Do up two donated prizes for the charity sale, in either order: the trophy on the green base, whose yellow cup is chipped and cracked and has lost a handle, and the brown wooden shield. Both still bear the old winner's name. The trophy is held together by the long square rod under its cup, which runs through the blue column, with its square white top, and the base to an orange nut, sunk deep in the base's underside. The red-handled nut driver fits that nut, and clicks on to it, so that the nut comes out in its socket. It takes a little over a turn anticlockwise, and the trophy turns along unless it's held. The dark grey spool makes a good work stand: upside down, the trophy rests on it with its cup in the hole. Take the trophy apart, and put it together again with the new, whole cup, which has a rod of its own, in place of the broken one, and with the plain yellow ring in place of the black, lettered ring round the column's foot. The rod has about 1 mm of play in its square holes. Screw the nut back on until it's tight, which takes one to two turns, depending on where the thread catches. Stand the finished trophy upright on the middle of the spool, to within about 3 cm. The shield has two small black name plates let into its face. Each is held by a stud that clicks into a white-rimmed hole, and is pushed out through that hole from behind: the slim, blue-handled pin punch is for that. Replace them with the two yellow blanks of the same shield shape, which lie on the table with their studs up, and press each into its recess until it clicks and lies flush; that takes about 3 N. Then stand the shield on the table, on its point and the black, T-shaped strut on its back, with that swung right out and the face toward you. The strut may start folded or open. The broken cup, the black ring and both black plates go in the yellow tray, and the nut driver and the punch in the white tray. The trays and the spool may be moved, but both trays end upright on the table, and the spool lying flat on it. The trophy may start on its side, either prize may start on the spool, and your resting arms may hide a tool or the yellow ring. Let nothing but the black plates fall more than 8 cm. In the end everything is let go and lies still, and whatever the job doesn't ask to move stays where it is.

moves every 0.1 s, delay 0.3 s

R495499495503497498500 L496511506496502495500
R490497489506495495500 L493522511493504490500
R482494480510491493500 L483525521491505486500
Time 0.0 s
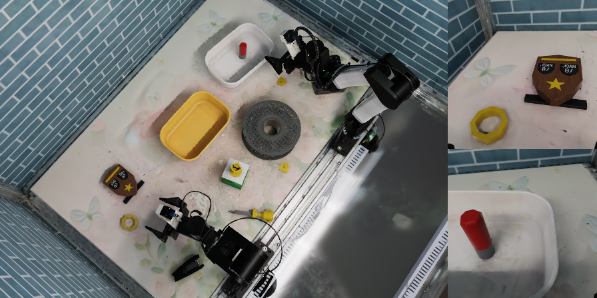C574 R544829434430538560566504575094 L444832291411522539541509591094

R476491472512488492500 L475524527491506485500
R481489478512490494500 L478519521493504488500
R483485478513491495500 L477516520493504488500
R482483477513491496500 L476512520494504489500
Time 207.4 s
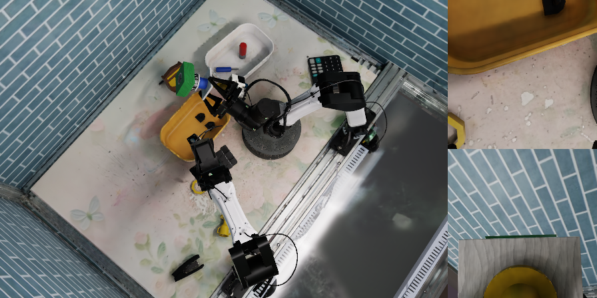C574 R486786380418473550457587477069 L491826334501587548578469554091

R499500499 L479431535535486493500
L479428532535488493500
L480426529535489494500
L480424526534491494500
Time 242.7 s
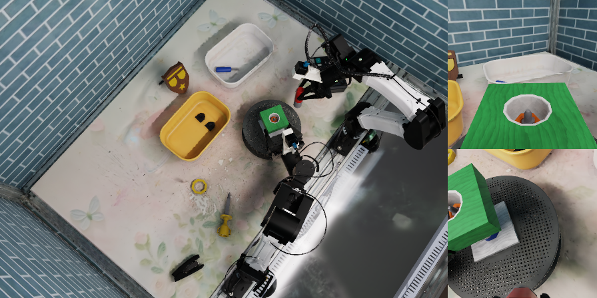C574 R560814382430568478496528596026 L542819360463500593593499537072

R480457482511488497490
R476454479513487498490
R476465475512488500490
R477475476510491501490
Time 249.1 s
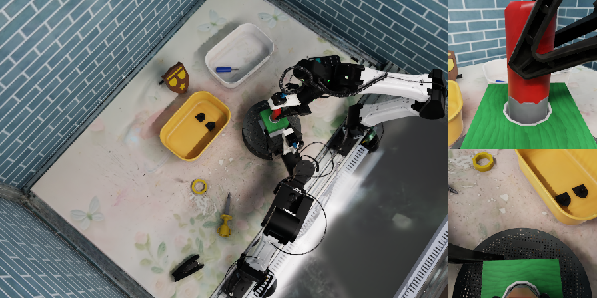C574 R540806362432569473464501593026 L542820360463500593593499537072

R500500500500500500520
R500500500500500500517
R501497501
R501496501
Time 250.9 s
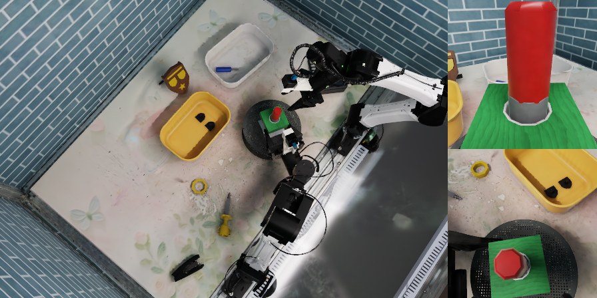C574 R548793368434571475478513597052 L542820360463500593593499537072

R506499501484522483500
R504500501485522482500
R504500501485523483500
R503501501486523483500
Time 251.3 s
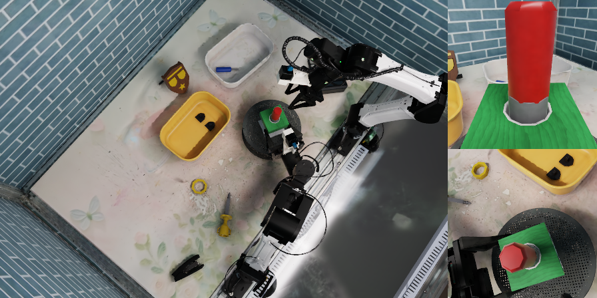C574 R548790367439575475498531595052 L542820360463500593593499537072

R504502501487524483500
R503502501488524483500
R502502502488524483500
R502502502489525483500
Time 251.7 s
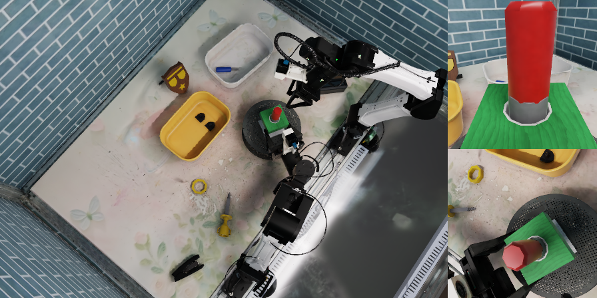C574 R548789367445580475522542588052 L542820360463500593593499537072

R502502502489525483500
R502503501490526484500
R502503502491526484500
R501504501492526484500
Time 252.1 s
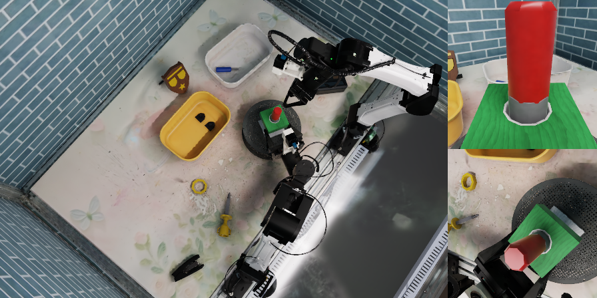C574 R547789367450583477543548577052 L542820360463500593593499537072

R501503502492527484500
R501504502493527484500
R501504502494527484500
R501505502494528485500
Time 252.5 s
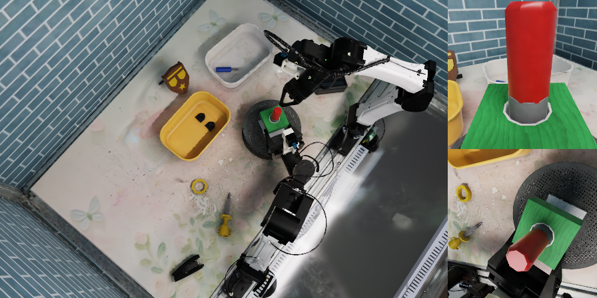C574 R546789367456587479567547557052 L542820360463500593593499537072

R501505502495528485500
R501506502496528485500
R500505501497528485500
R500506501497529486500
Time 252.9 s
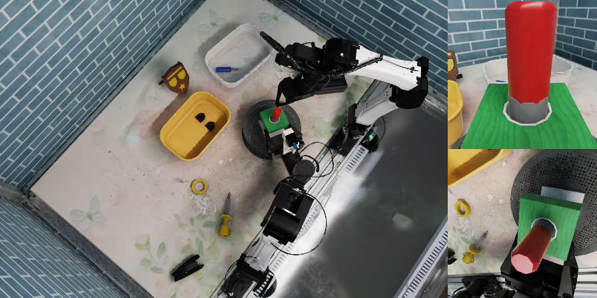C574 R544789366462591482584542535052 L542820360463500593593499537072

R501506502498529486500
R501506502499530486500
R500506502500530487500
R500508502501529487500
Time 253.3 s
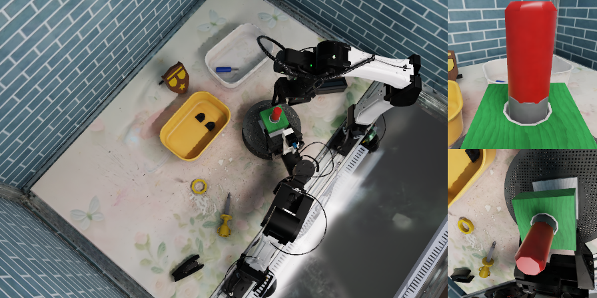C574 R542790365467593485593534510052 L542820360463500593593499537072

R501508503501529488500
R502508503502526489500
R502507503503524489500
R503507503503520490500
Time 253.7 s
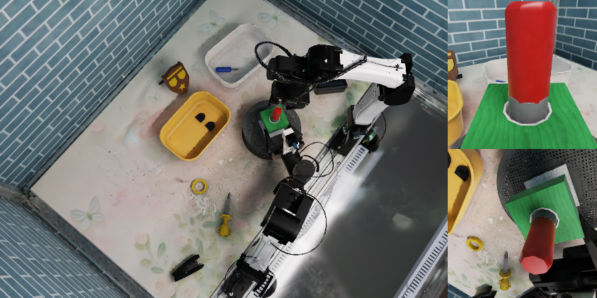C574 R540791363472596490595526485052 L542820360463500593593499537072

R503507504504517491500
R506507505504513492500
R506506505504510492500
R506505506504507493500
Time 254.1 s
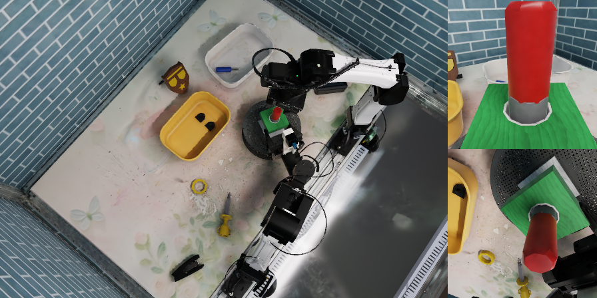C574 R538792363476597493592521468052 L542820360463500593593499537072

R506505506504504494500
R507505506505502494500
R507505505505502494500
R507504505505501494500
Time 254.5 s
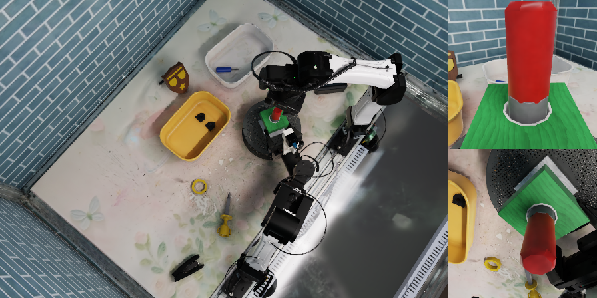C574 R538793363477597495590519460052 L542820360463500593593499537072

R506504504504501495500
R504502504502501497500
R503501502
hold
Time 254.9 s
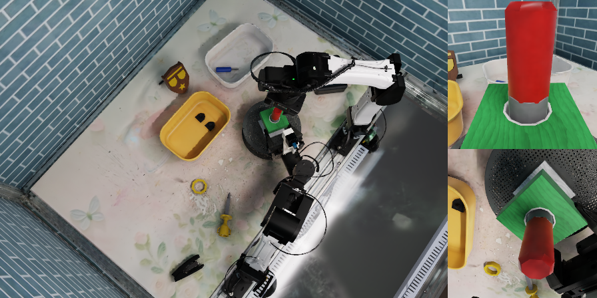C574 R539793363480598498590517459052 L542820360463500593593499537072

hold
hold
hold
R502506501499500497500
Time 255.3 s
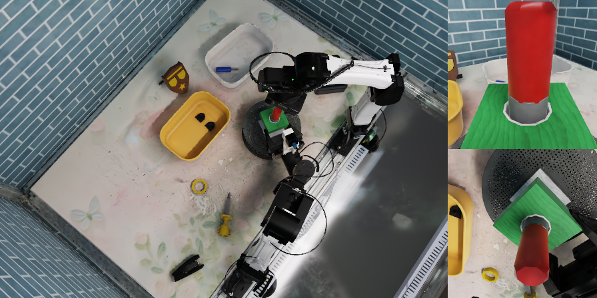C574 R540794364482598499590516459052 L542820360463500593593499537072

R504512503499501494500
R505518502499501492500
R505524501499501490500
R505526500499501489500
R504525500499500489500
R503519500499500492500
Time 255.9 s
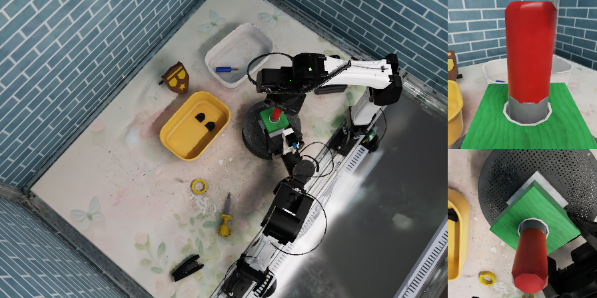C574 R540797364487599500590512459052 L542820360463500593593499537072

R503517500499500494500
R503515500499500496500
R503515500
R501515500
